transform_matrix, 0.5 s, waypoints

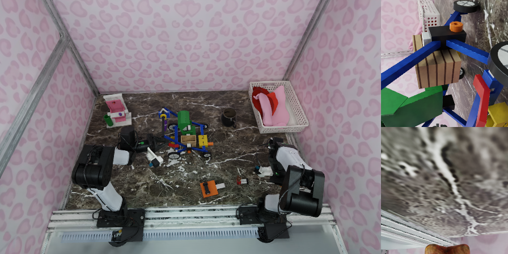R 126 -421 52, -27 -43 -86, 87 -49 -2, 23. L 318 118 115, 29 -93 -21, -6 20 -98, 0. Camera -178 11 986, 55 -1 -83, -2 -100 0
right matrix: 0.417 0.869 -0.265 0.126 0.758 -0.493 -0.426 -0.421 -0.501 -0.023 -0.865 0.052; gripper: 0.023
left matrix: -0.956 -0.063 0.287 0.318 -0.294 0.202 -0.934 0.118 0.001 -0.977 -0.212 0.115; gripper: 0.000

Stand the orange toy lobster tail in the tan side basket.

right matrix: 0.435 0.868 -0.238 0.132 0.756 -0.496 -0.427 -0.420 -0.489 0.006 -0.872 0.060; gripper: 0.000
left matrix: -0.956 -0.062 0.287 0.318 -0.294 0.202 -0.934 0.118 -0.001 -0.977 -0.211 0.115
